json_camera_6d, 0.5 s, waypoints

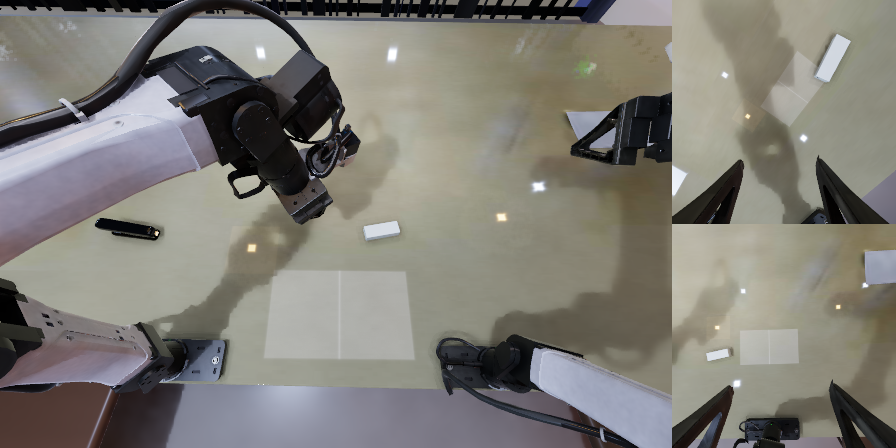R 356 -93 307, 1 -9 100, 100 4 -1, 92. L -51 -48 441, 18 24 96, 56 77 -30, 67. Camera 549, 0 -41 -91
{"right": {"position": [0.356, -0.093, 0.307], "rotation": [0.040, -0.995, -0.087, 0.999, 0.040, -0.008], "gripper": 0.092}, "left": {"position": [-0.051, -0.048, 0.441], "rotation": [0.809, -0.588, -0.005, 0.560, 0.774, -0.295], "gripper": 0.067}}

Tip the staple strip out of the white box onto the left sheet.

{"right": {"position": [0.356, -0.094, 0.307], "rotation": [0.039, -0.995, -0.087, 0.999, 0.040, -0.008], "gripper": 0.092}, "left": {"position": [0.018, -0.042, 0.462], "rotation": [0.905, -0.420, -0.071, 0.370, 0.858, -0.355], "gripper": 0.066}}
